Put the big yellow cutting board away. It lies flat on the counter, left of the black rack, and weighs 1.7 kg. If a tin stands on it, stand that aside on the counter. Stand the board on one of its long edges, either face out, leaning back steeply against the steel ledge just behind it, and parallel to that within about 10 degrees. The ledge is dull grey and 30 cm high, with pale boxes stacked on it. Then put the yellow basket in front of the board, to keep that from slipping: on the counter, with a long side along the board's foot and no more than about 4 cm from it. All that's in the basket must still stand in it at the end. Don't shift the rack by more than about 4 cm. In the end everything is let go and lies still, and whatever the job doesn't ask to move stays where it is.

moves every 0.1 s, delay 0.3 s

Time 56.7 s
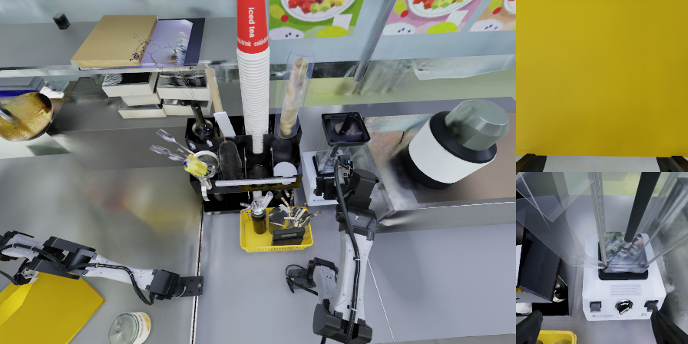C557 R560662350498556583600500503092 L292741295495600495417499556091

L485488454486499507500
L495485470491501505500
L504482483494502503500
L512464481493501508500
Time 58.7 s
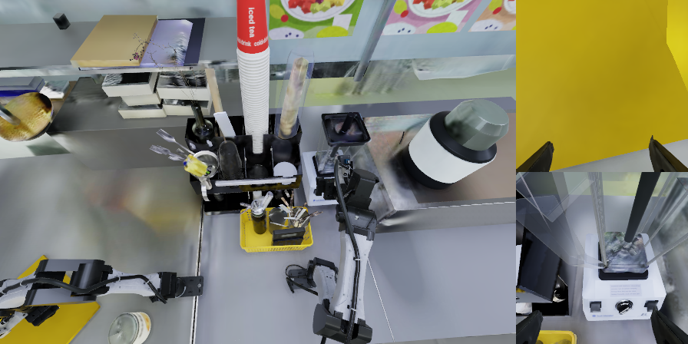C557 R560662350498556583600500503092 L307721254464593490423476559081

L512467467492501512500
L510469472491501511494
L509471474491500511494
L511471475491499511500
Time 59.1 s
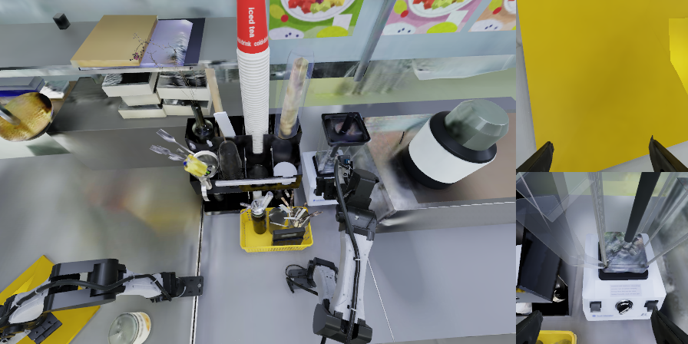C557 R560662350498556583600500503092 L315717243454588487427471561081

L508470475491499511500
L506472477492499510500
L504473479492498509500
L503473480492498509500
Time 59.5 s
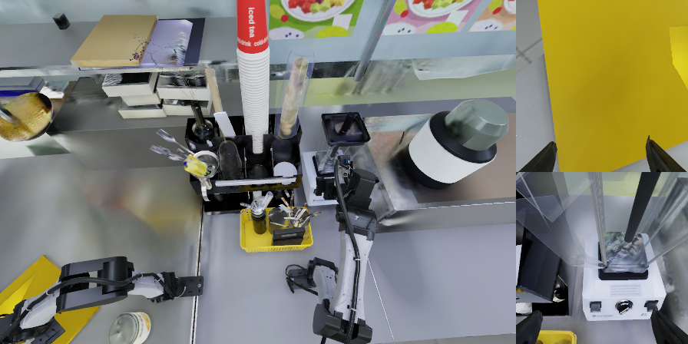C557 R560662350498556583600500503092 L320715239449585485430469564076

L502472480492498509500
L503472479493498509500
L503473479493497509500
L500473482493497508500
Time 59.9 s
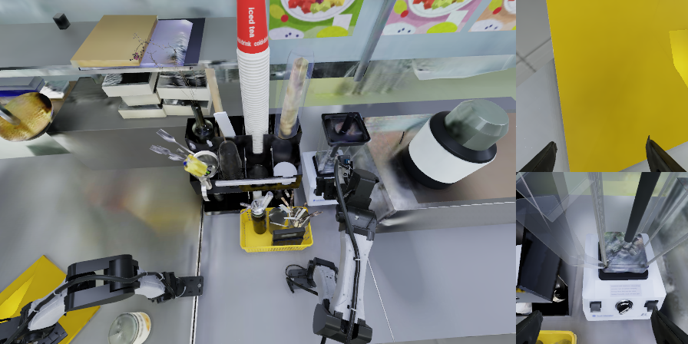C557 R560662350498556583600500503092 L322715237447583484431469565076

L498474484493497507500
L497474484494497507500
L497474484494497507500
L497474484494497507500
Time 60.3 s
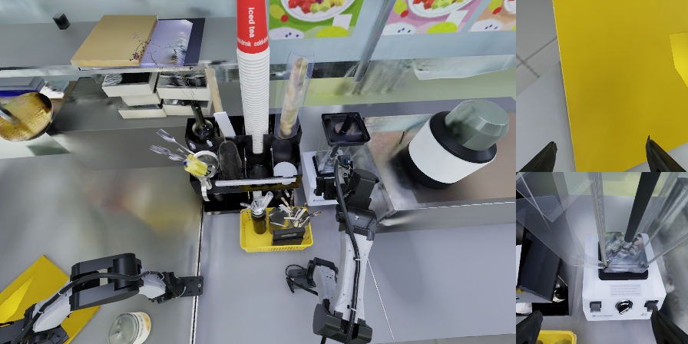C557 R560662350498556583600500503092 L324715235445582483432468566076

L497474484494497507500
L496477487495498506500
L496484491496498504500
L496489493497499503500
L496491495498499502500
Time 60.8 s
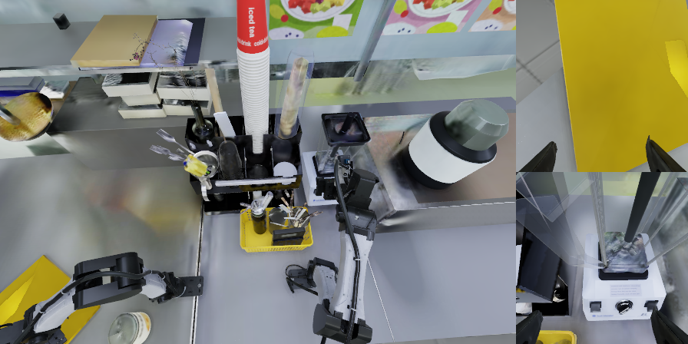C557 R560662350498556583600500503092 L324712233443580481432467566076

L497493496
L499496498
hold
hold
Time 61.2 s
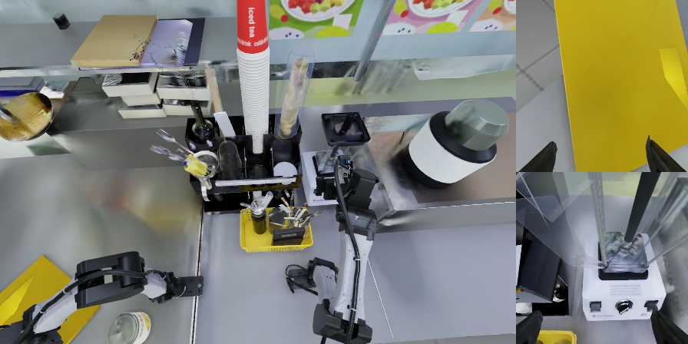C557 R560662350498556583600500503092 L323709232441578479433466566076

hold
hold
L493505492506497505500
L486509483513495509500
